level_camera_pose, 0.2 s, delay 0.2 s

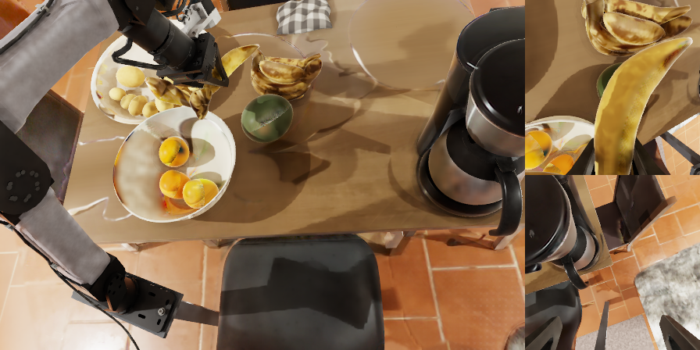R 342 365 128, 16 87 46, 95 -1 -32, 92. L -171 507 431, 36 93 9, 90 -33 -27, 29. Camera 689, -15 89 42, 99 17 0
R586591282516587546595499468092 L457627358536593509590467473029

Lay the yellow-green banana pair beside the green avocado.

L467630350529595509593474474026
